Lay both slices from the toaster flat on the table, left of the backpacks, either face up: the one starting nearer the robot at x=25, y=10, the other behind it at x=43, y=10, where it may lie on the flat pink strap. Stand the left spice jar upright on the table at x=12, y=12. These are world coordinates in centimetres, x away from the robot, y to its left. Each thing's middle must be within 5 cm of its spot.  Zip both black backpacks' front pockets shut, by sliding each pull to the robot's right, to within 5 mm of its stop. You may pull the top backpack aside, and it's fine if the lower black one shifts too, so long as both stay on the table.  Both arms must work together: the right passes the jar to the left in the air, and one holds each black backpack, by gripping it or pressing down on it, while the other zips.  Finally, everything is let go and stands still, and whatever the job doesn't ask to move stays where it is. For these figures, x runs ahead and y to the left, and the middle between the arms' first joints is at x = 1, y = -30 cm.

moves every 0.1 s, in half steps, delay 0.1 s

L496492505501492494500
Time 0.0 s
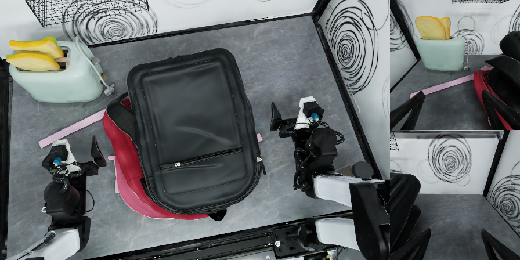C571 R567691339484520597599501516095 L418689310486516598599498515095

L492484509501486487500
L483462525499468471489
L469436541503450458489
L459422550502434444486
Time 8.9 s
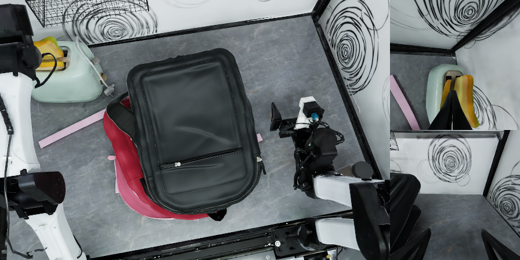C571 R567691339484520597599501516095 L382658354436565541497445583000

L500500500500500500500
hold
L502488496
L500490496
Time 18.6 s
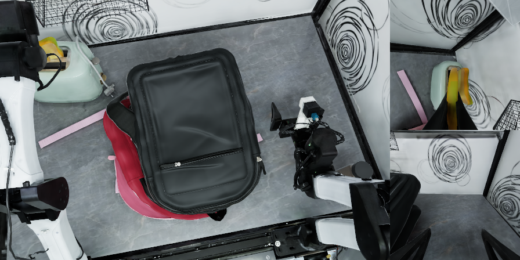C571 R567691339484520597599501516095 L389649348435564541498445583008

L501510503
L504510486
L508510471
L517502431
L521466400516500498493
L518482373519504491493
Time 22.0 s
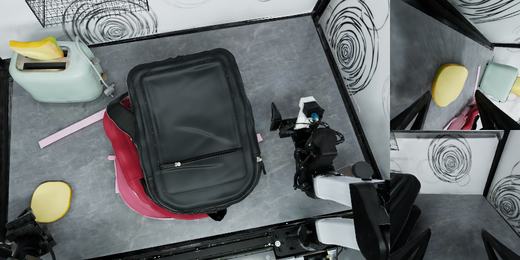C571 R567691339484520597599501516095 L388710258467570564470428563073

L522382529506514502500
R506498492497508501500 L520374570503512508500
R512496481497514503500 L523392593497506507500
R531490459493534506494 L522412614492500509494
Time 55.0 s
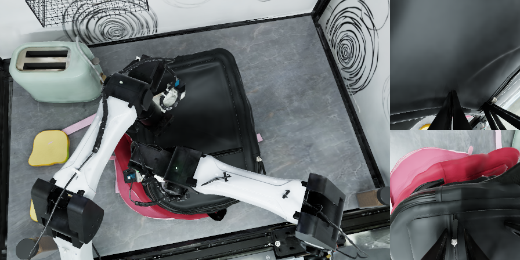C571 R483693293485594530486468594032 L478689320524597504574484435000

R497522503 L480546491491500516500
R497522501 L480546491491500516500
R497522501 L478544490492498514500
R497520501 L478544490492498514500
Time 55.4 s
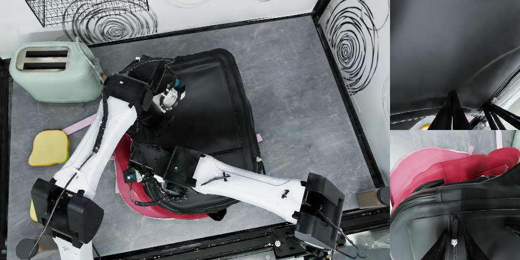C571 R483693293485594530486468594032 L478689320524597504574485435000

R497520501 L480544491491500516500
R497520501 L480544491489500515500
R499520502 L480542491489500515500
R497520501 L479542493492500514500
R497520501 L481542494492500514500
R497520501 L481542494492500514500
R499520502 L482542492492500514500
R497520501 L482542492492500514500
R497520501 L482542492489500515500
R500500500500500500500 L500500500500500500500
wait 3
R500502500 L496506498
R499504502 L494508498498500504500
R499508502499500497500 L491516496497500507500
R500512504 L487524494495500511500
R500512504 L485526495495500511500
R500514504 L485530495494500513500
R500514504 L485528495494500513500
R500514504 L485528495495500511500
R500514504 L484528497495498511500
R500514504 L484528497495500511500
R500514504 L485528495495500511500
R500514504 L485528495495500511500
R500514504 L485528495495500511500
R500514504 L485528495495500511500
R500514504 L485528495495500511500
R500514504 L485528495495498511500
R500514504 L485528495495500511500
R500514504 L483528495494500513500
R500514504 L483528495493498512500
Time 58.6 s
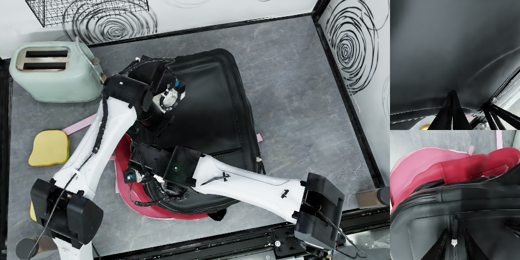C571 R483693293485594530486468594032 L478689320524597505574485435000

R500512504 L482528496495498511500
R499508502 L484528497495498511500
R500502500 L486528498495500511500
R499496497 L485528495495500511500
R499496497498502495468 L484528497495500511500
R499498497498502495468 L484528497495500511500
R501498503502502496486 L484528497495500511500
R503500499501500498494 L486528496495500511500
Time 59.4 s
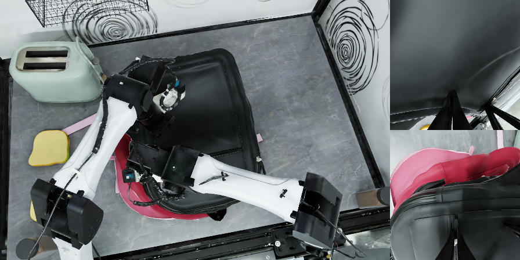C571 R482693292486595529486469594007 L478689320524597505574485435000

R501500498501500498494 L486528496495500511500
R502500501501500498494 L486528496495500511500
L484528497495498511500
L486526498495500511500
L486526498493498510500
L486526496493500510500
L486526498496500509500
L486526496496500509500
L486526496494500508500
L486526496493500510500
L486526496493500510500
L488526497494500508500
L488526497496500509500
L488526497494500508500
L488526497494500508500
R503498499499496502494 L486526496494500508500
R504498500499496508494 L488526497494500508500
R509494500496492520494 L488526497494500508500
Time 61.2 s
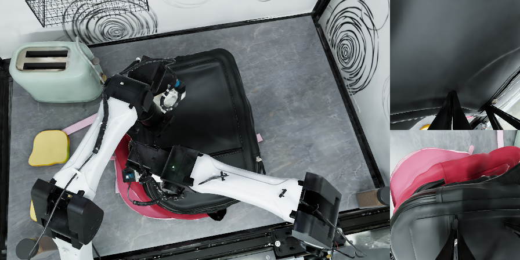C571 R482693292487595529487469594007 L478689320524597505574485434000

R515492500494486530494 L488526497494500508500
R520490500490482539494 L488526497494500508500
R514488497488478543494 L488526497494500508500
R510486498488476543494 L488526497494500508500
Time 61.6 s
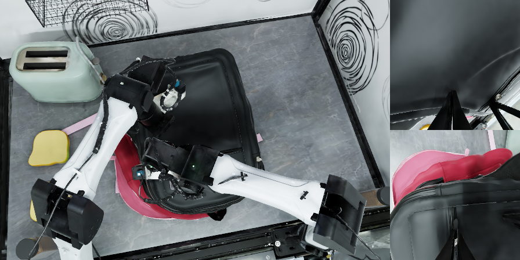C571 R486692293474593527490469595007 L478689320524597505574485434000

R507486494491474542494 L488526497494500508500
R511486496493474536494 L489526495494500508500
R515486496496474529494 L489526495494500508500
R523488497499476522494 L489526495493500510500
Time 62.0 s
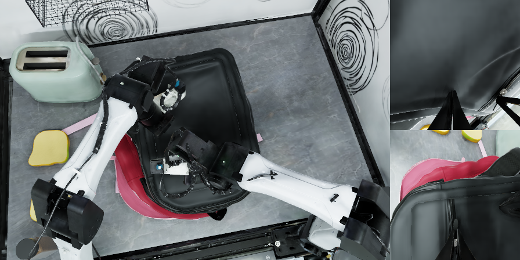C571 R491691295458588521493473596007 L478689320524597505574486434000

R531490498503478514494 L487526494493500510500
R537490501504480511494 L487526494493500510500
R541492500504480506494 L486526496493500510500
R543492501505482504494 L487526494493500510500
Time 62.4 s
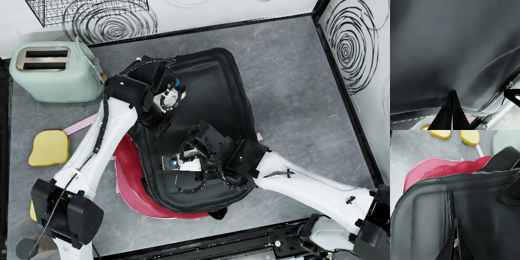C571 R496691296452586519493475596007 L478689320524597506574486434000

R546492500505482504494 L485526494493500510500
R548492499505482504494 L485526494493500510500
R550492500506484502494 L485526494492500509500
R550492500506484502494 L486526492492500509500
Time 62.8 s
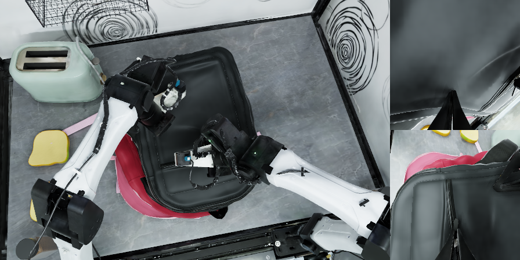C571 R503691298451585518492475597007 L478689321524597506574486434000

R549492497506484502494 L486526492492500509500
R549490497506484502494 L486526492492500509500
R549492497506484502494 L486526492492500509500
R549490497507484505494 L486526492492500509500
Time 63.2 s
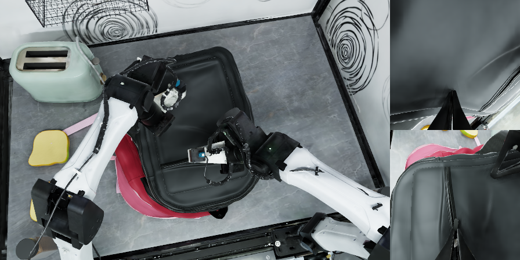C571 R511691300452586518491475597007 L478689321523597506574486434000

R547490497507484505494 L486526492492500509500
R547490497507484505494 L486526492492500509500
R545490496507484503494 L486526492492500509500
R542490494507484505494 L486526492492500509500
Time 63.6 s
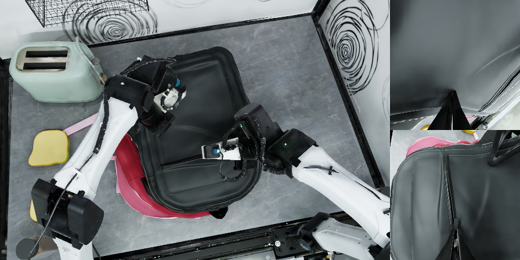C571 R519691302451586517491475597007 L478689321523597506574486434000

R535490494507484505494 L486526492492500509500
R526490491507484505494 L486526492492500509500
R516490487507484505494 L486526492492500509500
R505490485507484505493 L486526492492500509500
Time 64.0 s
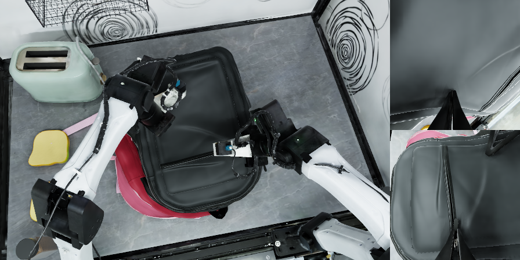C571 R526691304452586517491475597007 L478689321523597506574486434000

R498490484507486505494 L486526492492500509500
R498490484507486505494 L486526492492500509500
R498490484507486505494 L486526492492500509500
R498490484507486505494 L486526492492500509500
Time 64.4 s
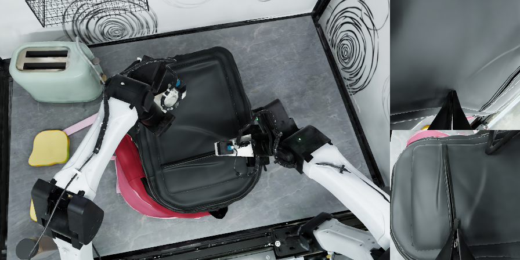C571 R526691304451586517491475597007 L479689321523597506574486434000

R498490484505486504493 L486526492492500509500
R499490487506488502493 L486526492492500509500
R498490488504488502493 L485526494492500509500
R497490488502490501493 L485526494492500508500
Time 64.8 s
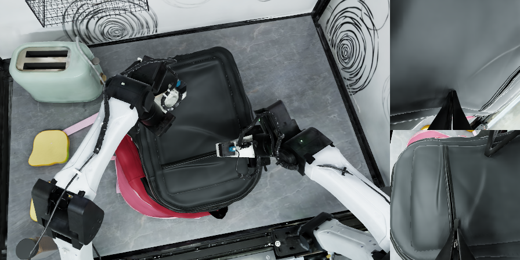C571 R526690304450585518490473596008 L479689320523597506574486434000

R496492489501492503493 L485526495492498508500
R496492489499494502493 L485528495494498508500
R496492489 L485526495494498508500
R496492489 L485526495493498510500
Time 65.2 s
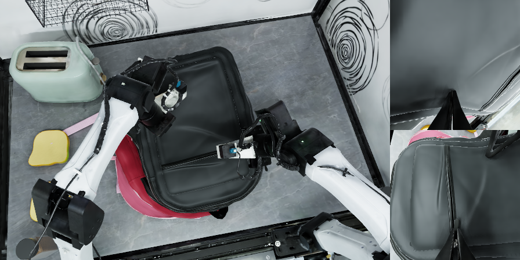C571 R527690304450584519488472595008 L479689320524597506574486434000

R496492489 L483528495493498510500
R495494491 L483526495494498508500
R495494491 L482526496494498508500
R495494491 L482526496494498508500
R495494491 L482526496493498510500
R495494491 L482526496493498510500
R495494491 L482526496494498508500
R495494491 L482526496494498508500
R497494492 L482528496494498508500
R499494493 L482526496494498508500
R507494494 L482526496493498510500
R512494497 L482528496493498510500
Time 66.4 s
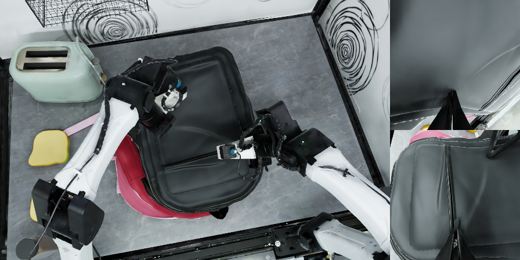C571 R527690304450585519487471595008 L479689320524597505574486434000

R512494497 L481526498493498510500
R511496496 L478526499493498510500
R506494496 L480508500495500511500
R504494495 L485490500498500510500
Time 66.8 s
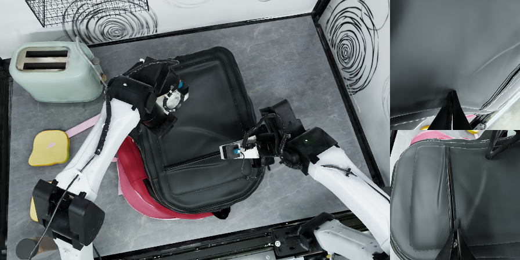C571 R528690304449584518485471595008 L480689319524597505573485434000

R509494500 L475466487505514509500
R511494505495506502493 L466444479517528507500
R525494522495506502493 L464436463526546509500
R539494535495508502493 L464428447536560513500
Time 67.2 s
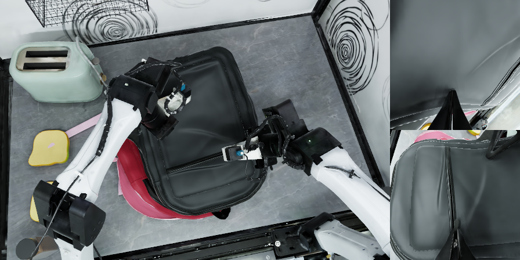C571 R530689303448584517481470593008 L480687316524597502568485428000

R553492549493514501493 L477438438542572518500
R550490561495516502493 L504452436545582517500
R545490567496518505494 L525460437546590514500
R545490572496520505494 L534462441549592513500
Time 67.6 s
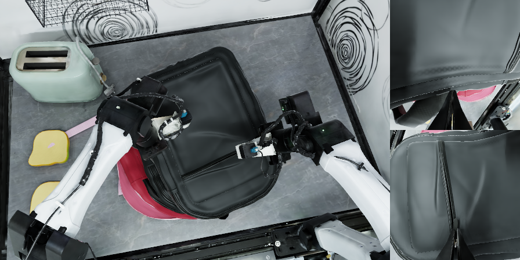C571 R539689306450585514477471593007 L475685304513599507542501409000

R551492574496522505494 L529458454546584509500
R553490580498522506494 L527456464544576508500
R552490581498522506494 L523456482536558503500
R553490584500522504494 L517460490529542499500
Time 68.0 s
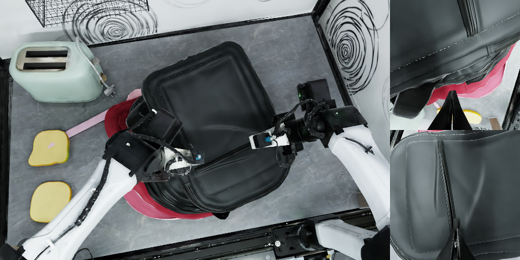C571 R547689311450586512477474594007 L479685293509598517501517401000

R550488585502524505494 L513462499522526494500
R548490580502524505494 L510462502517516492500
R538494569500526504494 L509460504515510491500
R526494561498526504494 L512458503513506490500
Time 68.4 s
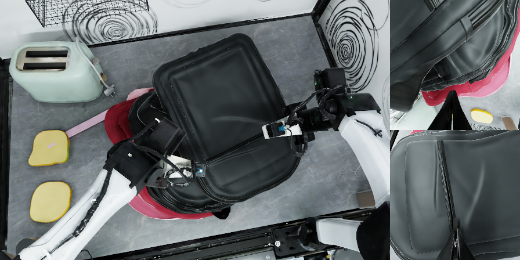C571 R555687317450585512476472593007 L479686292508597522488522403000

R514496552498524504494 L511458500511506490500
R510496548498526506494 L512458498510506487500
R511498546498526506494 L511462500509504489500
R509498545498526506494 L509474500506502492500
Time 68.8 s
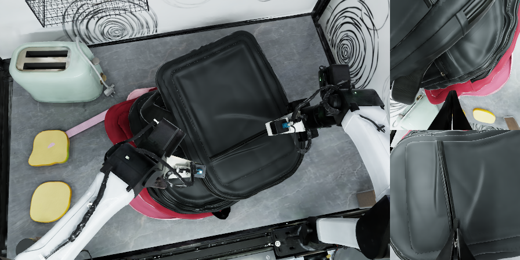C571 R556687319450586513475472593007 L480683292510596525487526404000

R508498547498526506494 L509488500501502494500
R508500547498528506494 L508496501
R506498542498526506494 L507496503
R505496535498524504494 L505498504
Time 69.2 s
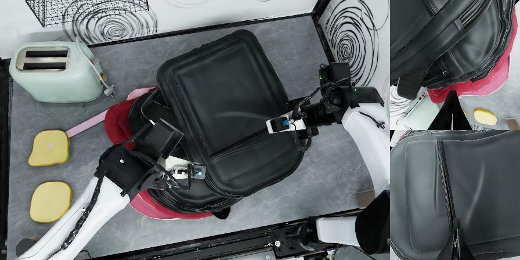C571 R557688320450585513477472593007 L480681292513596526486528405000

R502494525498522504494
R501494518498518504494
R500498509497514503494
R500498504497510503494
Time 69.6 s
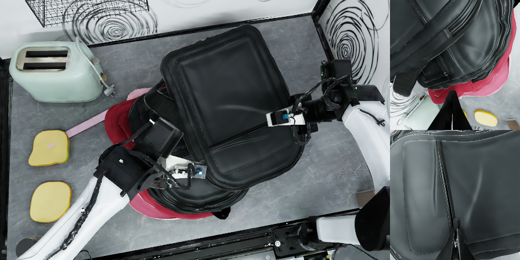C571 R557687324450585517483471594007 L481680292514595526486528405000

R500500500497506501494
hold
hold
R500500496
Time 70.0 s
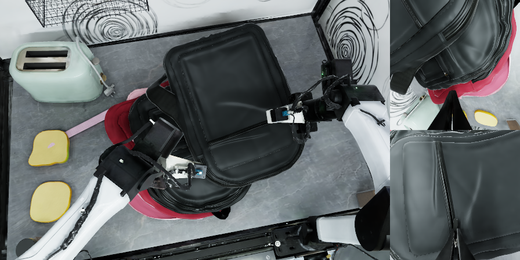C571 R557687325450585518488472595007 L481680292514595526486528405000

R500500496
R500500496
R500500496
R500500496
R500500496
R500500496 L508508486503498497500
R500500496 L517516475507498494500
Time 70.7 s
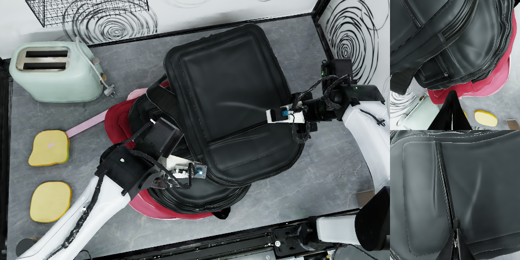C571 R557687325450585518488472595007 L481680292514596526486528405000

R500500496 L536542442516496489500
R500500496 L547556416522492484500
R500502496 L551560428526490481500
R500502496 L550556461527486479500
